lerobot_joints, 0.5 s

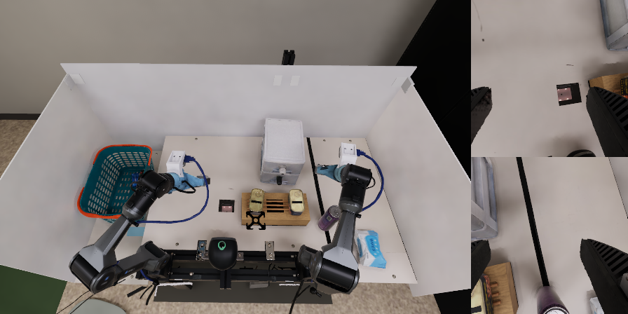R joints -21 62 -69 2 66 -10, 274 -379 402, 55 -18 -82, -21 -98 7, 89. L joints -33 59 -65 5 65 -27, 241 156 391, 52 -25 -82, -16 -97 19, 90. Camera -193 -8 1178, 56 1 -83, 1 -100 0
{"right_j1.pos": -21.4, "right_j2.pos": 62.4, "right_j3.pos": -69.4, "right_j4.pos": 2.2, "right_j5.pos": 65.9, "right_j6.pos": -10.0, "right_grip.pos": 95, "left_j1.pos": -33.1, "left_j2.pos": 58.9, "left_j3.pos": -64.7, "left_j4.pos": 4.8, "left_j5.pos": 65.1, "left_j6.pos": -27.2, "left_grip.pos": 97}

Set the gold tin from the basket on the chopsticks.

{"right_j1.pos": -21.4, "right_j2.pos": 62.4, "right_j3.pos": -69.4, "right_j4.pos": 2.2, "right_j5.pos": 65.9, "right_j6.pos": -10.0, "right_grip.pos": 96, "left_j1.pos": -33.1, "left_j2.pos": 58.1, "left_j3.pos": -63.8, "left_j4.pos": 4.0, "left_j5.pos": 64.5, "left_j6.pos": -26.9, "left_grip.pos": 97}
